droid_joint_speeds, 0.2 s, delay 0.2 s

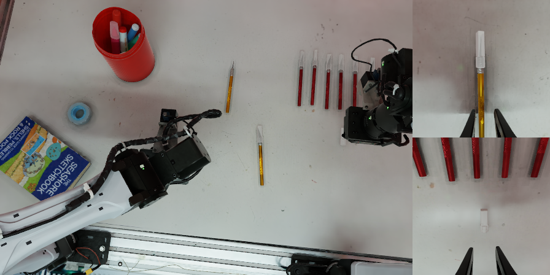R joints 0 100 72 -62 1 0, 309 -307 66, -2 -1 -100, 0 -100 1, 25. L joints -53 91 51 -37 -14 -53, 215 89 35, 32 -3 -95, 2 -100 3, 20. Camera 140 4 746, 18 2 -98, 11 -99 0

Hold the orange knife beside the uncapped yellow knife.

[0.00, 0.00, 0.00, 0.00, 0.00, 0.00, 0.72, 0.00, 0.12, 0.03, -0.04, 0.00, -0.01, 0.77]
